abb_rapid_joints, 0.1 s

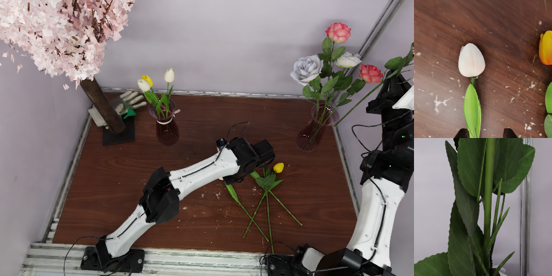R joints -28 71 71 21 -24 11, 379 -434 522, 95 -6 31, -5 -100 -4, 2. L joints -59 137 132 -79 -16 -88, 290 -82 116, 28 7 -96, 49 -87 7, 28. Camera -91 4 959, 53 1 -85, 4 -100 1
T_ROB_R: MoveAbsJ [-28.4,71.2,70.8,21.2,-23.9,11.0], vmax, fine, tool0;
T_ROB_R: g_MoveTo 2.4;
T_ROB_L: MoveAbsJ [-58.5,136.7,131.6,-79.5,-16.3,-87.8], vmax, fine, tool0;
T_ROB_L: g_MoveTo 28.4;

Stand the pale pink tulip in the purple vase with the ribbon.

T_ROB_R: MoveAbsJ [-28.5,69.6,71.9,22.7,-22.0,11.9], vmax, fine, tool0;
T_ROB_R: g_MoveTo 0.0;
T_ROB_L: MoveAbsJ [-59.0,141.3,136.9,-85.5,-14.1,-89.5], vmax, fine, tool0;
T_ROB_L: g_MoveTo 29.1;
